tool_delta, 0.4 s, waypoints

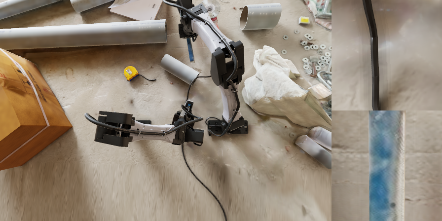R 43 778 498, -1 94 33, 99 -3 12, 24. L 25 802 80, 18 78 60, 95 2 -31, 41. Camera 849, -10 99 12, 100 10 0

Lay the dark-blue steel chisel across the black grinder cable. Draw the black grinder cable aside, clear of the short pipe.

R498500504500499499476 L507489530504501494501
